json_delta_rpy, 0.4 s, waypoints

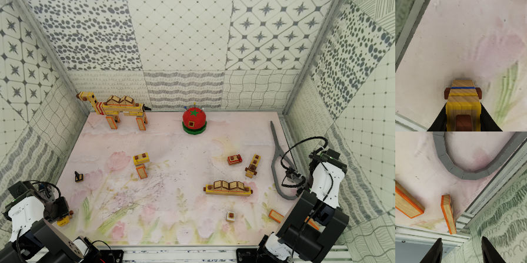R 174 -493 100, -9 -20 -97, 53 -84 12, 46. L 151 463 50, 21 14 -97, 53 -85 -1, 31. Camera -107 -68 869, 63 0 -77, -1 -100 0

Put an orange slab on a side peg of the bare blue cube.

{"right": {"position": {"x": -29.7, "y": -1.4, "z": -29.1}, "rotation": {"roll": 3.7, "pitch": 7.0, "yaw": 4.0}, "grip": 0.50}, "left": {"position": {"x": -4.2, "y": -5.0, "z": -2.9}, "rotation": {"roll": -1.0, "pitch": 1.0, "yaw": 0.0}, "grip": 0.00}}
